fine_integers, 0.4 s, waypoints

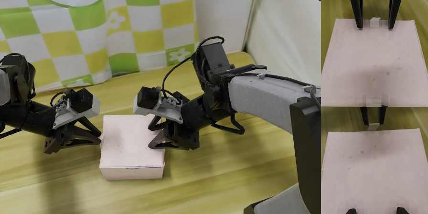R 249 -87 76, 17 71 -68, 97 -26 -2, 40. L 277 31 76, -19 -79 -58, -97 23 2, 16. Camera -125 0 726, 55 -15 -82, -26 -97 0
24877,-8707,7638,-19839,-15050,-8473,3997,27727,3068,7565,14352,-17859,7132,1555

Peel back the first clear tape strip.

24207,-8512,6634,-19748,-14986,-8450,3950,27843,2496,7823,14240,-17974,7250,472
